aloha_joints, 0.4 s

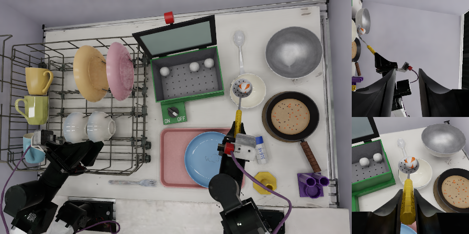R joints 28 52 32 3 39 12, 314 -250 224, 95 -20 -23, -21 -98 -2, 16. L joints -22 46 33 15 15 -98, 269 112 339, 80 -60 2, 7 12 99, 33. Camera 288 -206 876, 8 19 -98, 0 -98 -19
[-0.384, 0.810, 0.578, 0.256, 0.264, -1.717, 0.37, 0.496, 0.916, 0.567, 0.057, 0.676, 0.207, 0.18]

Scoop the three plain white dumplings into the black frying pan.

[-0.384, 0.811, 0.578, 0.256, 0.264, -1.717, 0.37, 0.329, 1.066, 0.760, -0.257, 0.459, 0.287, 0.00]
